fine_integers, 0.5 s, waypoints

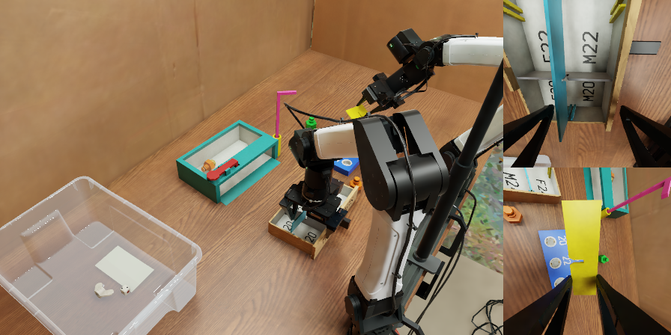R 281 -272 165, 57 26 -78, 82 -18 54, 33. L 222 93 59, 2 -1 -100, -100 -5 -2, 91. Camera -44 666 779, 46 -60 -66, -79 -61 0
28098,-27249,16541,20689,18721,9409,3305,22194,9285,5901,-22807,21592,-335,9132

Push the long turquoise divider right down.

28093,-27247,16534,20686,18749,9418,2684,22028,9517,5068,-22739,21712,115,9136
